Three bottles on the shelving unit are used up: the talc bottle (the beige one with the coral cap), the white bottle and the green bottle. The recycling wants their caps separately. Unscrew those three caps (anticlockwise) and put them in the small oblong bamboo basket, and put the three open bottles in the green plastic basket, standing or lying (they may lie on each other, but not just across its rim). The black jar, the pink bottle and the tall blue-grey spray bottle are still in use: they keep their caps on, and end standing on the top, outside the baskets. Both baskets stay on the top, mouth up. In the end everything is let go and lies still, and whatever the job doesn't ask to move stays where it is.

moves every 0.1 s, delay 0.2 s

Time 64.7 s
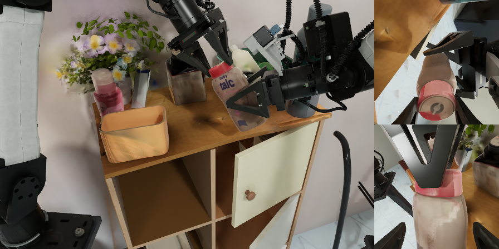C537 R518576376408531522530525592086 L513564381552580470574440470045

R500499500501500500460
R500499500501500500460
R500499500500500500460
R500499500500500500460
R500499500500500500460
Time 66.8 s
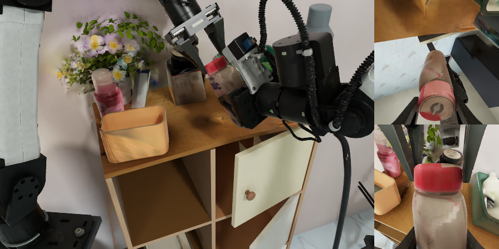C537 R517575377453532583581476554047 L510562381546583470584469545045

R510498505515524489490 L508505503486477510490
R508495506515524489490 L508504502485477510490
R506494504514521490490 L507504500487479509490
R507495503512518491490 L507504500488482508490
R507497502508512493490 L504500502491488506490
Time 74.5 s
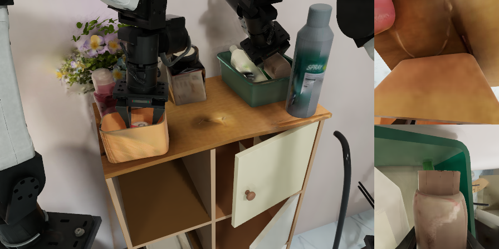C537 R551588433534584543587455519047 L471592373485598490599516503045

R501499499
hold
hold
hold
hold
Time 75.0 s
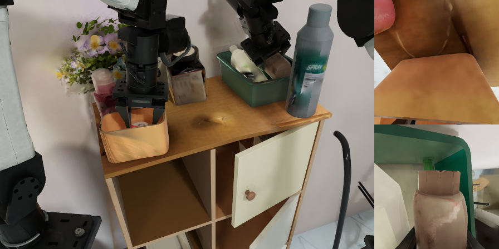C537 R552588432534584542587455519047 L471592373485598490599516504045

hold
R500499502
R500499503
R499499503
R500499503502500500514 L500500499500500499514
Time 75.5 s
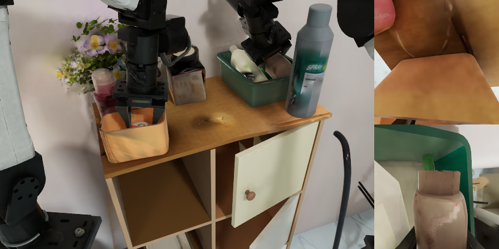C537 R552587432534585541587455520047 L471592373485598490599516504045

R500500502501500500509 L500500499500501500509
R500500502501500500507 L501499500500501499507
R498500501 L501499501
R497500501
R498500501
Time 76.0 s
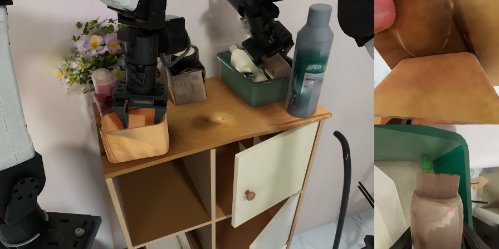C537 R552587432535585540587455520055 L470592372485598489599516503053

R498500501
R494492499 L502491501
R490484496 L503482502
R485470491 L504467502
R480461486502500500500 L505455503
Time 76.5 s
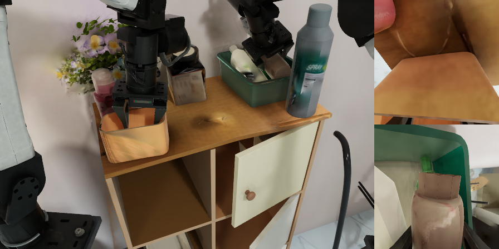C537 R552586432535584541587455519055 L471591373485598489599515503053

R474460475504500501500 L503451499
R473462466506500501500 L501452493497500502500
R478466465508501501500 L498461487496500503500
R483472471509502502500 L497470486495499503500
R489483482509503502500 L496478487496499503500
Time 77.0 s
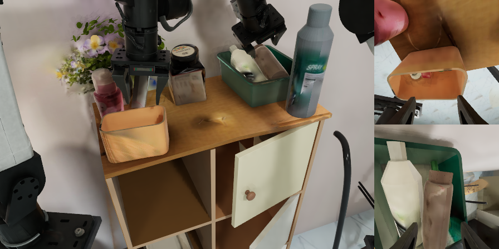C537 R543572424531583546588456519055 L474574375488599493599513502053

R492490488508503501500 L497483490497498502500
R493493490507503501500 L499487492498498501500
R492492491506502501500 L499488494
R492490492506502501500 L500490496
R494489493506501501500 L501491497
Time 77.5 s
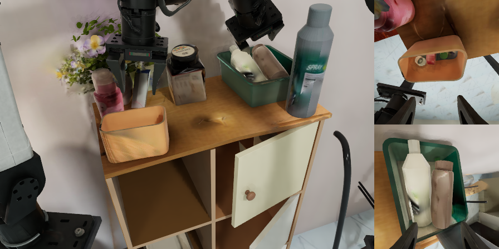C537 R539568418531580552589457515055 L473568372486598489599515502053

R495491493505501501500 L501493498
R496492492505501500500 L501494498
R494492492505501501500 L501495499
R495493493504501500500 L502495499
R496494495504501500500 L502495500
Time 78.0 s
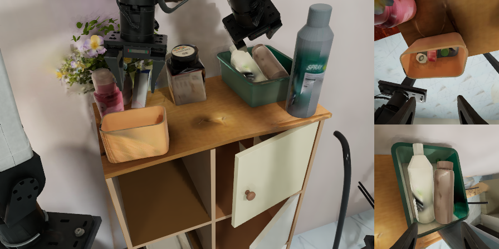C537 R537566416529578555590457513055 L473567371485598489599515502053

R498495497503501500500 L502495500
R500496497 L501497500
R500496497
R500496497
R499496498
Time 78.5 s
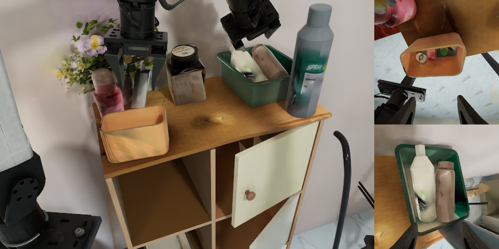C537 R536565415529577556590458512055 L473566371486598489599515503053

R499498499
hold
hold
hold
hold
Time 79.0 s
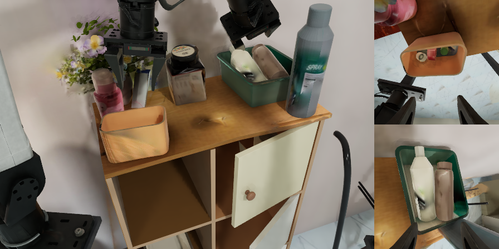C537 R536565415530576557590457511055 L473566371486598489599515503053

hold
hold
hold
hold
hold
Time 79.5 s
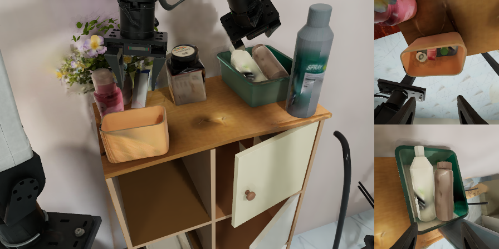C537 R536565415530576557590457511055 L473566371486598489599515503053

hold
hold
hold
hold
hold
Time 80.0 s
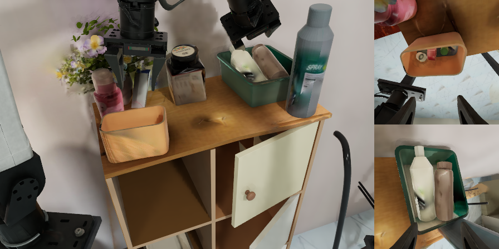C537 R536565415530576557590457511055 L473566371486598489599515503053

hold
hold
hold
hold
hold
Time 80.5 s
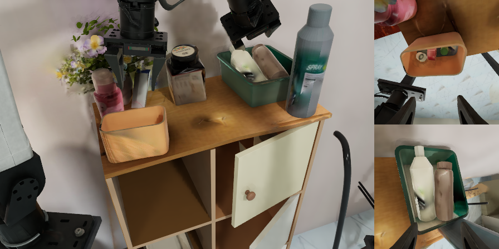C537 R536565415530576557590457511055 L473566371486598489599515503053

done
